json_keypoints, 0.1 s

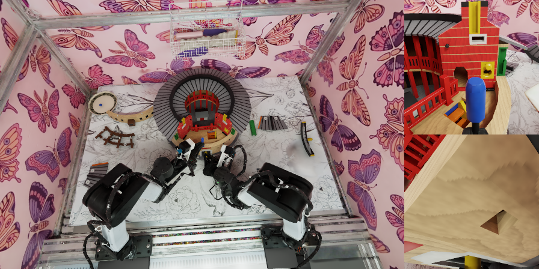R 322 -23 49, 86 38 -34, 3 -71 -71, 11. L 339 0 138, 63 -77 0, -77 -63 -1, 4. Camera 25 7 869, 44 -2 -90, -6 -100 -1
{"right": {"points": [219.0, -69.4, 90.0, 321.4, -12.3, 60.1, 322.5, -34.5, 37.9]}, "left": {"points": [262.8, 93.3, 138.3, 329.5, -7.2, 138.3, 347.9, 7.9, 138.5]}}

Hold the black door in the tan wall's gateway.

{"right": {"points": [218.8, -69.7, 89.9, 321.5, -16.6, 56.1, 322.2, -30.7, 41.9]}, "left": {"points": [262.6, 93.5, 138.0, 322.2, -12.8, 137.9, 354.7, 13.7, 138.1]}}
